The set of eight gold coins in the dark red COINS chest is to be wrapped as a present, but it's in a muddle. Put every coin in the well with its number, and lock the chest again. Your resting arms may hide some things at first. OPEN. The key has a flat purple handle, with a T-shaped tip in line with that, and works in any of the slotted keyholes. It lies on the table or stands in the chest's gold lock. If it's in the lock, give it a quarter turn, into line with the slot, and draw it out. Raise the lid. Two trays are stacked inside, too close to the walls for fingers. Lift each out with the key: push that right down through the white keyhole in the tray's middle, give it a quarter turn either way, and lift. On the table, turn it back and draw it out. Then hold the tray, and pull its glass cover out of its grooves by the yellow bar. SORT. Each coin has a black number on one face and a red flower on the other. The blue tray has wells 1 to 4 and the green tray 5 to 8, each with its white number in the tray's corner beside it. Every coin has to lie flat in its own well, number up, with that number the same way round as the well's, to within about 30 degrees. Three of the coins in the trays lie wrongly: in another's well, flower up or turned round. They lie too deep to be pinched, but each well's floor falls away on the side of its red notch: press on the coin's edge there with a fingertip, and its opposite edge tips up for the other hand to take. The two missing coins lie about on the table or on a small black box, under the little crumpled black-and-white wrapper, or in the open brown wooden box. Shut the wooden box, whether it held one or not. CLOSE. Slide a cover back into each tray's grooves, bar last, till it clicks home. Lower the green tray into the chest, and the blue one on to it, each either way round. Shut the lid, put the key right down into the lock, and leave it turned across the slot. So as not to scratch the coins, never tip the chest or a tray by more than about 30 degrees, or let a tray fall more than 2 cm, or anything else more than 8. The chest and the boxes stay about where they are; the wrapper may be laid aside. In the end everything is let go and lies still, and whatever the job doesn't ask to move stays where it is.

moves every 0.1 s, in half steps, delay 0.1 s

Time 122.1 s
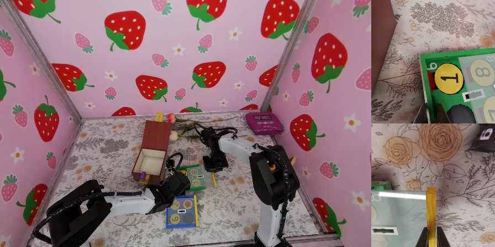C547 R536694350497600499599503515012 L495695342515568572598483496012

R517504493500496494500 L494502500
R517504493498498494500 L494502500
R517504493498498494500 L494502500
R517504493498498494500 L494502500
R515504493 L496502500
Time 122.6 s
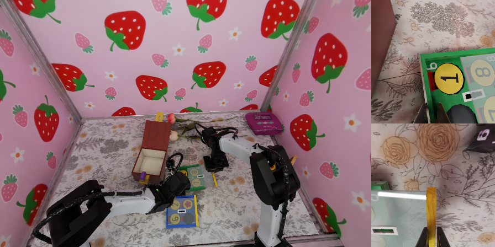C547 R537694350498600499599502516011 L495695342515568572598483496012

R512504495 L496502500
R510504495 L496502500
R510502495 L496502500
R510504495 L496502500
R510502495 L496502500
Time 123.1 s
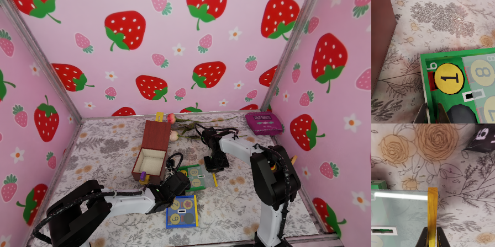C547 R537694350498600499599502516011 L495695342514568572599483496012

R510502495 L496502500
R508502495 L496502498
R508502495 L496502498
R508502497 L496502500
R508502497 L496502500
R508502497 L496502500
R506502496
R506502496
R496502498
R492502499
R490502501 L498504498
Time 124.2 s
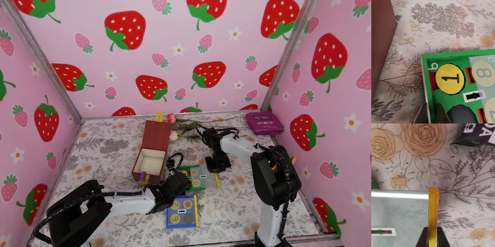C547 R540695350501600498599499516011 L495695342514568572599484496012

R490502501502498504489
R490502501502498504489
R492502501502498504492
R492502501500498504493
R492502501502498504493
R492502501
R492502499
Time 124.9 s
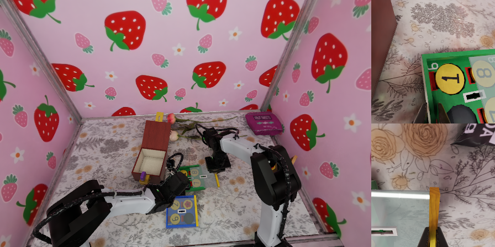C547 R539695350501600499599499516009 L495695342514568572599484496012

R492502501
R494502502
R494500502
R494502502
R494502502
R496500502
R498500502
R498500502
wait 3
R522500506
R544500507
R561502511
R581500514 L498502498
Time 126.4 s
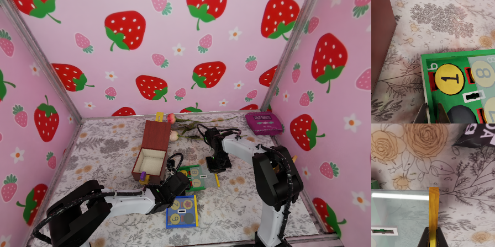C547 R540695350494600499598506516008 L496694342515567573598483495012

R597498513499500490493 L494504500
R607496512499502484493 L490506499
R606494510500502478493 L486508497498498506500
R596500507500504476493 L484508497497498508500
R592504505502506474493 L482510497497498510500
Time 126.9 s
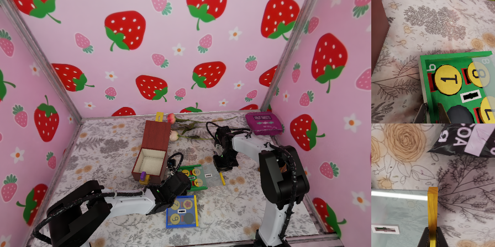C547 R546696352487599498597514519009 L498693342519566573598479494013

R594508505502506472493 L480512498497496510500
R596510505502506470493 L478512496497496510500
R598512507501506466493 L476516496495496512500
R598516507501504464493 L474516494495496512500
R596522507501504462493 L474518494495496512500
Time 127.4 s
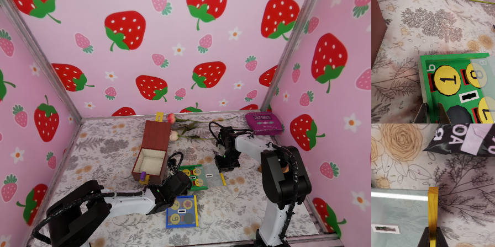C547 R546696352482598498597518518008 L498692342519565573597478494013

R596524507501504462493 L474518494495496514500
R596524507501506460493 L474520494495496514500
R596522507501506460493 L474520494495496514500
R596522507501506460493 L474520494495496514500
R596522507501504460493 L472520494495496514500
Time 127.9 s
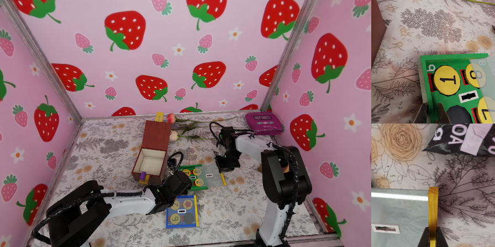C547 R546696352481598498596519518008 L498692342520565574597478494013

R596522507501506460493 L472520494495496514500
R596522507501506460493 L474520494495496514500
R596522507501506458493 L472520494495496514500
R596522507501506458493 L472520494495496514500
R596522507501506458493 L472520494495496514500
R596522507501506458493 L472520494495496514500
R596522507501506458493 L472520494495496514500
R596522507501506458493 L472520494495496514500
R596522507501506458493 L472520494495496514500
R500500500500500500493 L472520494495496514500
L472520494495496514500
R504502500 L472520494495496514500
R506502500 L472520494495496514500
R504498498499502490493 L472520494495496514500
R502496498499504482493 L472520494495496514500
R502492500500506476493 L472520494495496514500
R500490500500508470493 L474520494495496514500
R504490500500510468493 L478516498497496510500
R506492498499514466493 L484508501500496506500
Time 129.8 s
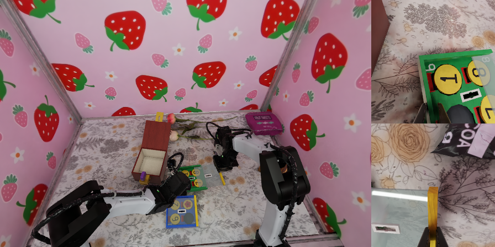C547 R544695352490599499597510521008 L496695341517568571598482494013

R512496499498514472493 L490502505
R514500499498514478493 L492500505
R514500501497514484493 L494500506
R516500501497512486493 L496500504
R516500501497512486493 L496500504
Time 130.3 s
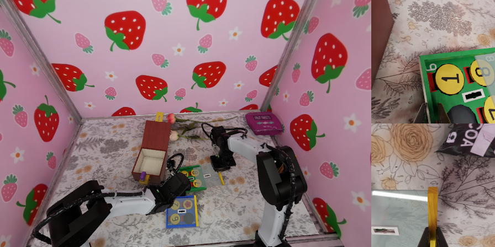C547 R544695352495600500598505520008 L496695341515568572598483495013

R516500501497512486493 L496500504
R516500501499512488493 L498500504
R516500503499510490493
R514500503501508492493
R512502503500506494493
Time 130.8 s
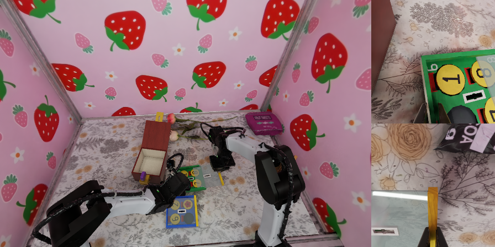C547 R544694351498600498598502518008 L495695341514568572599483496013

R512502503500506494493
R508500505
R508500505
R508502505
R506500504
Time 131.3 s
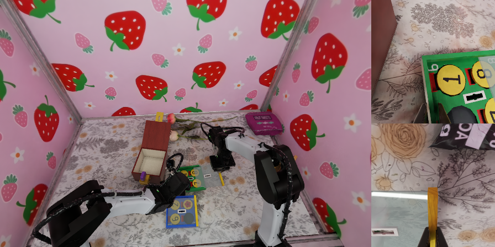C547 R544694351500600497599501516008 L495695342514567572599483496013

R506500504
R506500504
R504502504
R502502504
R502502504
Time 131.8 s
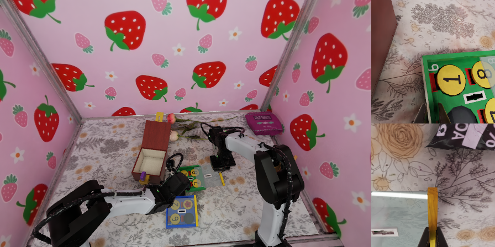C547 R545695351501600497599500516008 L495695342514567572599483496013

R502502504
R502502504
R502500504
R500500504
R500500504
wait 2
R520500504
R540500505
R552500506
R546500506
R528498500502492504493 L504500498
R496496494501484510493
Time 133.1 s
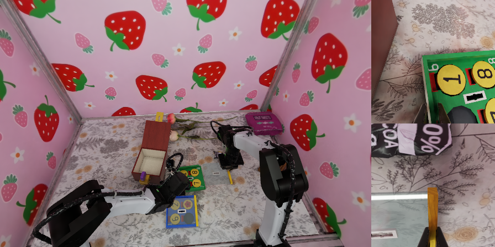C547 R560696355509600499599491507008 L495695342514567573599484496013

R477492488499480518493
R469488488496480522493
R471486488496482522493
R473486488496484522493
R471486488496482522493
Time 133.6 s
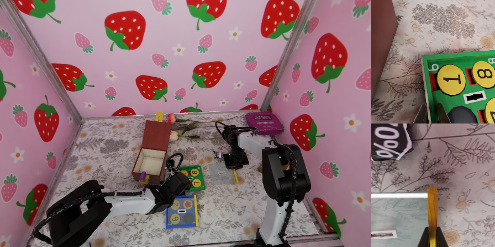C547 R564696355511599499599489508008 L495695342514567573599484496013

R469486488498482524493
R463486487498482524493
R457486487498482524493
R453484486498482524493
R451484488498482524493
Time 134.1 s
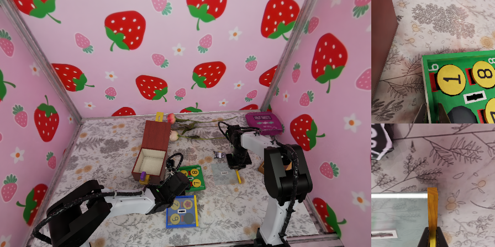C547 R566697355511599499599489508008 L495695342514567573599484496013

R451484486498484524493
R451484486498484524493
R453484488498486524493
R459484489498490522493
R463486491499492518493
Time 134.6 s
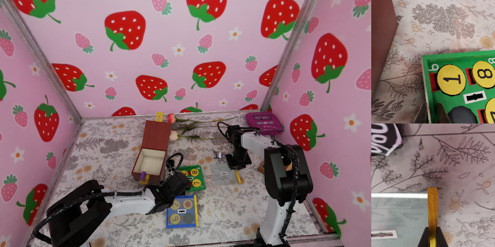C547 R564696355506600499599494513008 L495695342514567573599484496013

R471492492499496514493
R478498494497498510493
R490500495498500506493
R496500498
hold
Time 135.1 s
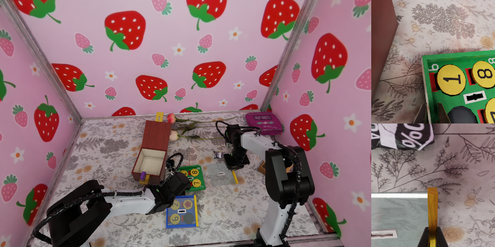C547 R560695353501600498599500515008 L495695342514567573599484496013

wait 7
R502508502
R502516502
R502520502
R504526502
R504526502
R502528502
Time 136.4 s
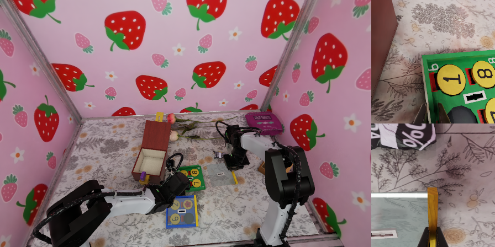C547 R560696354501600499599500515008 L495695342514567572599484496013

R502532502
R502532500
R504528498
R504524498
R504520498
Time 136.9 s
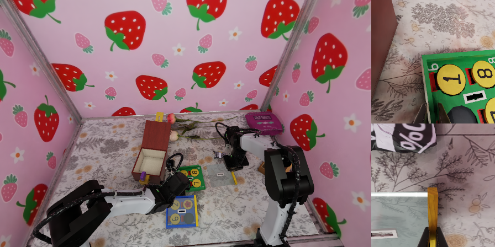C547 R560697354500600500599500515008 L495695342514568572599484496013

R504520498
R504520498
R502518498
R502512498
R502506500
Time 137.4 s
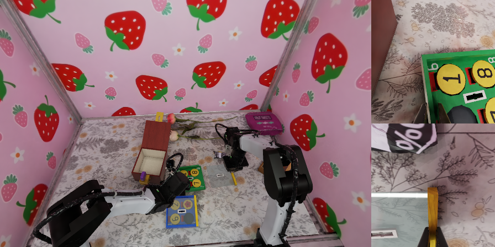C547 R560699354501600499599500515008 L495695342514568572599483496013

R502506500
R502506498
R500506498
R500506498
R500506496
R500504496
R500504496
R500504496
R500504496
R500504496498500500514
R500504496498500500513
R500502498500500500511
R500494500
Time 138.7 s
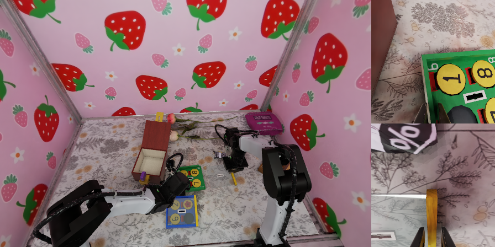C547 R560700354501600498599499515020 L495695342514568572599483496013

R500476500 L500484500
R500460500 L500470500
R500444502 L500454500
R500428500 L502440502
R481416488506502500500 L499444486500502496504
R460412473508504503500 L504444474501502492500
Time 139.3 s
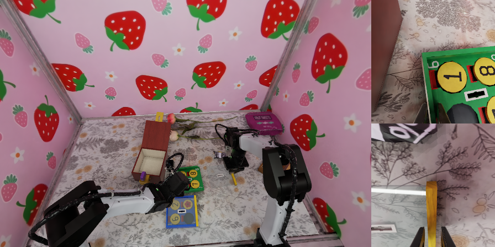C547 R560696352501600495599499515020 L491695338510573568599490496015

R453418464508504503500 L508444475503502488500
R444436452508506503500 L510446471503502484500
R442456439506508500500 L512450471503502482500
R439468429504510500500 L513454467502502480500
R435468433506512502500 L513456465500502480500
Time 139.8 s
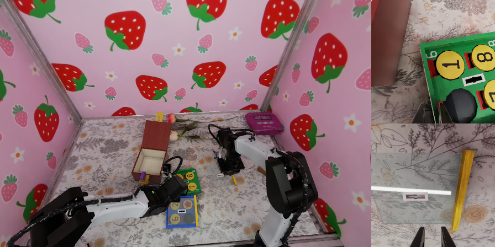C547 R548691340502600495599498516020 L488693330511577563599491494016

R436468439508514503500 L513458463499502482500
R436468441508516505500 L515460463499502482500
R434468441508514505500 L519458465500502480500
R432470441508516505500 L521454467502502476500
R432470439508516505500 L519458461500502478500
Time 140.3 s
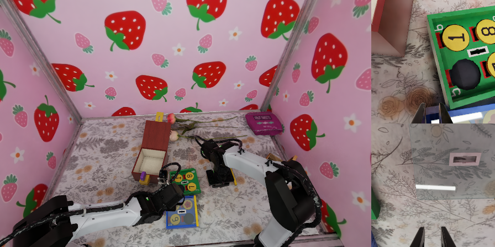C547 R535691327503600495599497514020 L485693319511582556599492492016

R435470437508516505500 L521458465500502476505
R436470439508516507500 L528452472502500474505
R442470443508516507500 L526454476502500474500
R457472459506516506500 L529454486504498474500
R464474467506516506500 L529458490506498476500
